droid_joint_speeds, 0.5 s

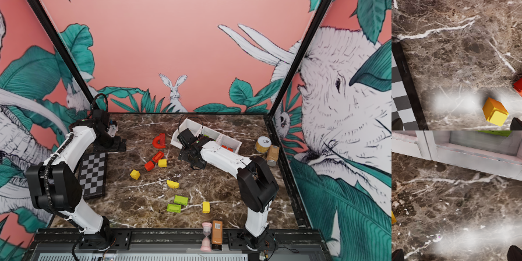R joints 41 104 80 -46 7 59, 326 -47 108, 32 13 -94, -29 -93 -23, 87. L joints 3 96 82 -63 0 2, 358 324 152, 22 1 -98, 3 -100 0, 91. Camera -118 -61 887, 63 -1 -77, 0 -100 1

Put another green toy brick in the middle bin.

[0.31, -0.09, -0.16, -0.03, 0.09, 0.16, 0.05, 0.00, 0.00, 0.00, 0.00, 0.00, 0.00, 0.00]
